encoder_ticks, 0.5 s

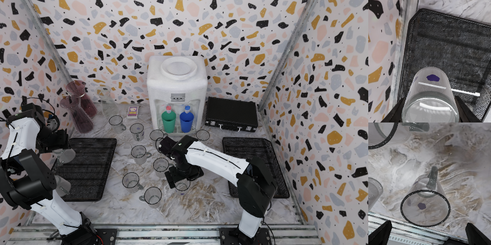R joints 52 102 81 -71 -1 27, 201 -59 110, -1 -2 -100, 39 -92 1, 98. L joints 29 103 91 -65 3 13, 330 487 141, 22 6 -97, 27 -96 1, 65. Camera -127 -31 872, 65 -3 -76, -1 -100 4
2639,3203,2972,1239,2041,2358,98,2379,3221,3082,1304,2077,2199,65

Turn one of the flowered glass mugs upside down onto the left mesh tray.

2640,3236,2876,1386,2039,2361,98,2379,3246,2937,1493,2073,2203,49
